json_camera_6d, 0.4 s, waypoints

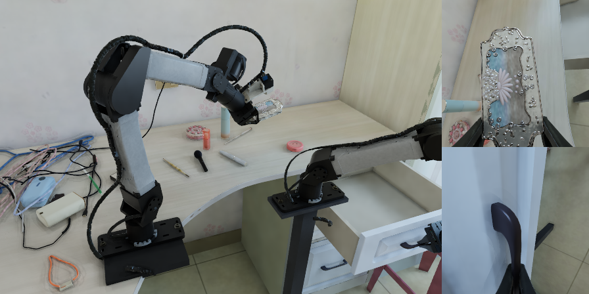R 578 277 955, -23 38 90, 26 91 -32, 8. L 90 -98 986, 53 28 80, 39 75 -53, 57. Camera 605, 0 -86 -50
{"right": {"position": [0.578, 0.277, 0.955], "rotation": [0.939, -0.159, 0.306, 0.257, 0.913, -0.317], "gripper": 0.008}, "left": {"position": [0.090, -0.098, 0.986], "rotation": [0.751, -0.594, -0.289, 0.391, 0.752, -0.530], "gripper": 0.057}}

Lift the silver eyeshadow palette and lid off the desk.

{"right": {"position": [0.574, 0.269, 0.944], "rotation": [0.938, -0.141, 0.318, 0.243, 0.920, -0.308], "gripper": 0.022}, "left": {"position": [0.090, -0.098, 0.986], "rotation": [0.749, -0.598, -0.286, 0.395, 0.750, -0.531], "gripper": 0.045}}
